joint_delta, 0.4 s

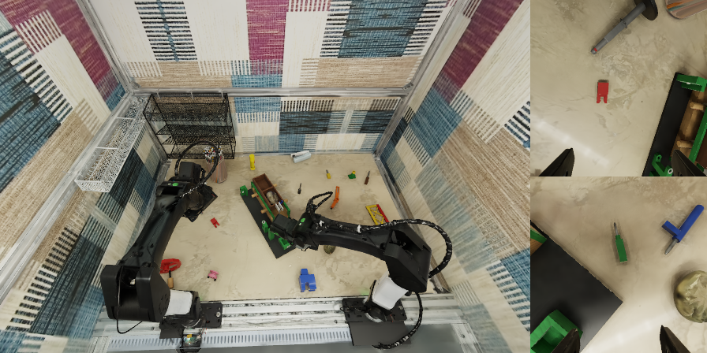R joints 57 97 66 -57 31 77, 238 -101 91, 44 -26 -86, -37 -92 9, 62. L joints -6 80 72 -58 0 -50, 324 274 187, 39 -4 -92, 64 -70 30, 75. Camera -111 61 889, 62 -2 -78, -3 -100 0

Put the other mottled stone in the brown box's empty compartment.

R539411338539582660501 L500500500500500500499
